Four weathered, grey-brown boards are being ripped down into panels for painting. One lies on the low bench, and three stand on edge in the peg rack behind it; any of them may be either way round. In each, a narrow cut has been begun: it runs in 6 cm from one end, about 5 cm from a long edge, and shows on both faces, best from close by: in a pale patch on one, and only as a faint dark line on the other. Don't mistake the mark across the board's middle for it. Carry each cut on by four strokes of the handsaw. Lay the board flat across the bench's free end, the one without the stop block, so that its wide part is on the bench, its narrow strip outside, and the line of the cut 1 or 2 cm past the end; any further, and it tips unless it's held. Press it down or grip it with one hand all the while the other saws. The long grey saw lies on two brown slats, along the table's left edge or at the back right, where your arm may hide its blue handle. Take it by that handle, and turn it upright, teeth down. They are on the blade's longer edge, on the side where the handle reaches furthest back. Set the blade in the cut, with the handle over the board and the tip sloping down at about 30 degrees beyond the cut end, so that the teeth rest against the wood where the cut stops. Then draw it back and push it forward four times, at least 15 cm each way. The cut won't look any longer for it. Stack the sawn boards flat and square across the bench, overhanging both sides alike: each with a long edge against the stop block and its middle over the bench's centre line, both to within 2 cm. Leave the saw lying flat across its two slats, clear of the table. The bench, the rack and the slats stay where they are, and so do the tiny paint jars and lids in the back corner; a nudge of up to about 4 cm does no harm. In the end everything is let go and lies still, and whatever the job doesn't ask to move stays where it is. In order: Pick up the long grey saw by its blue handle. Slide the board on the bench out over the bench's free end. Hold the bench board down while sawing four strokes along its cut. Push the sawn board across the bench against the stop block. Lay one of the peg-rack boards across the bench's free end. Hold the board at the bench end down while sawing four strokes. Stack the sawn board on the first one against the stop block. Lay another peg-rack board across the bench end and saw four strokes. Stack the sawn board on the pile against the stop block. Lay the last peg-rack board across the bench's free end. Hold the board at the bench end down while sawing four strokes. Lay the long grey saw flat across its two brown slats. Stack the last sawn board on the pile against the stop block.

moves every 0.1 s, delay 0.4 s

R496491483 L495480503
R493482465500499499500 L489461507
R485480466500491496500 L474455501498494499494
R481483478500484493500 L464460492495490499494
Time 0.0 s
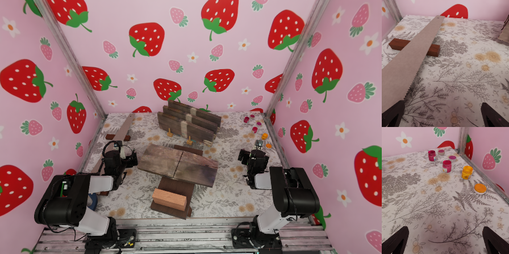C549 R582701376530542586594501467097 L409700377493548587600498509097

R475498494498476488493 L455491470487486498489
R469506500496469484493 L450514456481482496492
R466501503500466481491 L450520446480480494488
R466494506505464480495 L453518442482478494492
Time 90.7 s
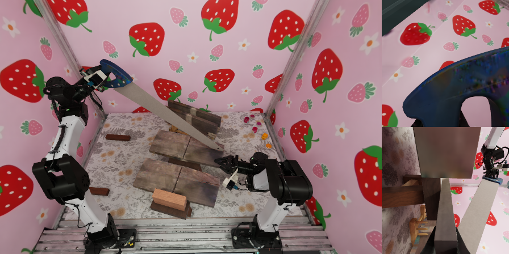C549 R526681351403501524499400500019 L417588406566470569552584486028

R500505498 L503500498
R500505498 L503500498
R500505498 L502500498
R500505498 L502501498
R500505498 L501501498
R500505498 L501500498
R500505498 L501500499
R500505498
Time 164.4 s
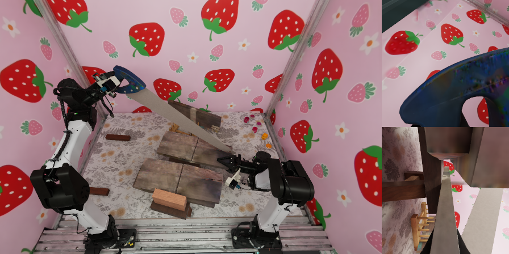C549 R529682353403501525499400500019 L431591400571476566549585479027

R500503499 L542495475517493501490
R500503499 L540496476517493500490
R499503499 L537497479516491499490
R500502499 L534496481516491498490
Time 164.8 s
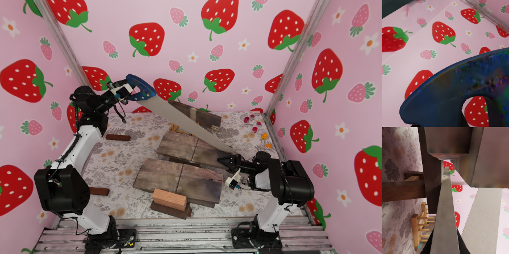C549 R529682352403501525499400500019 L443601399571478567549583475027

R500502499 L522489485516489497490
R500502499 L510482488517488496490
R500502499 L488470495516486496490
R500502499 L471462501516485496490
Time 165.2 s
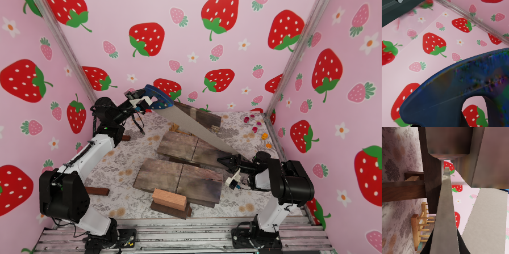C549 R529682352403501525499400500019 L460608392574476563548585477027

R500502499 L454453508514485497490
R500502499 L440446512514484498490
R500502499 L431441515513485499490
R500502499 L429440516513485500490
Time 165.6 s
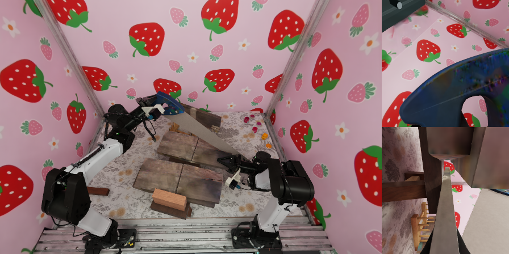C549 R529682352403501525499400500019 L469612388575474561547586479027

R499502499 L430442517512485500490
R500502499 L432447519511485500490
R500502499 L435455522509486500490
R500502499 L436461524507486499490
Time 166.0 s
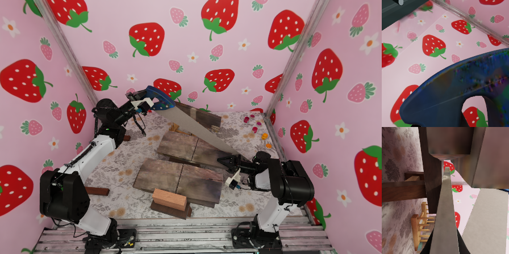C549 R529682352403501525499400500019 L457606392574475563548585478027

R500502499 L447471521504488498490
R500502499 L458479517502490497490
R500502499 L472484511503491497490
R500502499 L481485508505491498490
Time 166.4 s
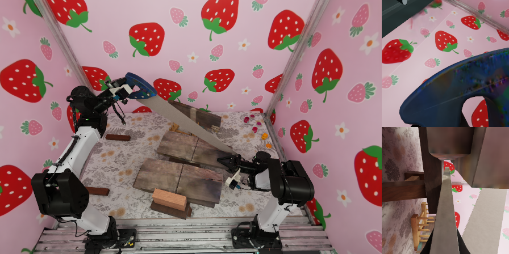C549 R529682352403501525499400500019 L440594396572475564548586480027

R500502499 L487485506506492498490
R500502499 L488485506506492498490
R500502499 L488485506506491498490
R500502499 L488485506506491498490
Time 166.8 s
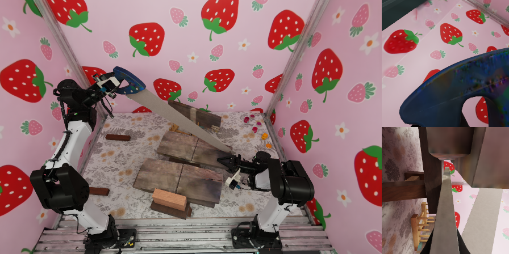C549 R529682352403501525499400500019 L431592400571476567549584478027

R500502499 L488485506506491498490
R500502499 L488487506506491498490
R500502499 L488489506505492498490
R500502499 L489490506505492498490
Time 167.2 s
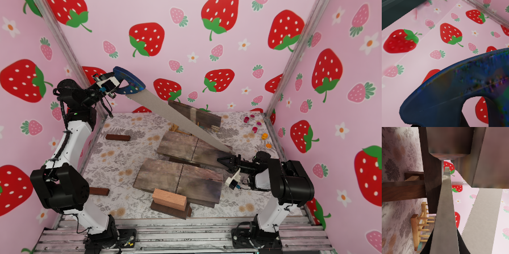C549 R529682352403501525499400500019 L431592400571476566549584478027

R500502499 L489490505504492498490
R500502499 L489490505504492498490
R500502499 L489491504504492498490
R500502499 L490491504504493498490
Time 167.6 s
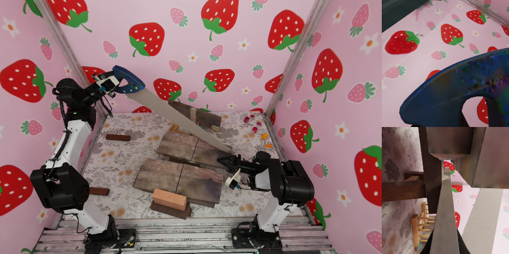C549 R529682352403501525499400500019 L431591400571476566549585479027

R500502499 L491493504503493499490
R500502499 L493494503503495499490
R500502499 L496496502502497500490
R500502499 L498497500
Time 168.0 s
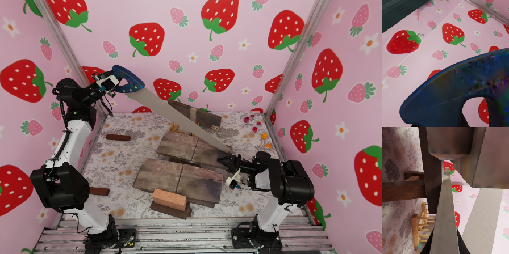C549 R529682352403501525499400500019 L430590400570475567550584480027

R500502499
R500502499 L502502499
R500502499 L504504499
R500502499 L505505498498503501490
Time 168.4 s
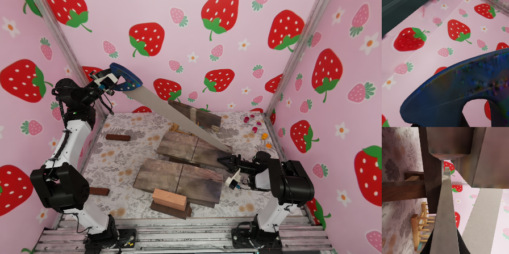C549 R529682352403501525499400500019 L428589401566472570552584485028

R500502499 L505505498498503501490
R500502499 L505505498498503501490
R500502499 L505505498498503501490
R500502499 L505505498498503501490
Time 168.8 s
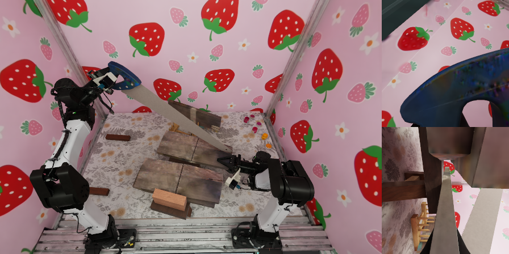C549 R529682352403501525499400500019 L427587402564470571553584488027

R500502499 L506497504505495502490
R500502499 L507489509511487503490
R500502499 L522498503511489503490
R500502499 L535508496510492502490
R500502499 L546519487507496502490
R500502499 L551521479506499502490
R500502499 L552515473508501502490
R500502499 L554513469509502502490
R500502499 L552512470509503501490
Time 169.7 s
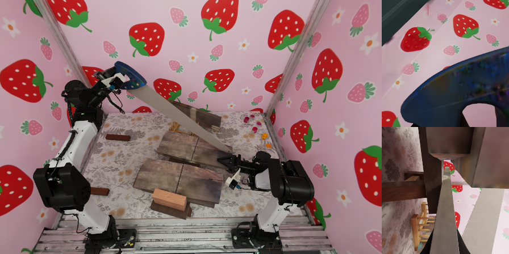C549 R529682352403501525499400500019 L433590404558467574553585496027

R500502499 L552515471507504501490
R500502499 L543512475506504501490
R500502499 L536510478505504501490
L521504486503505501490
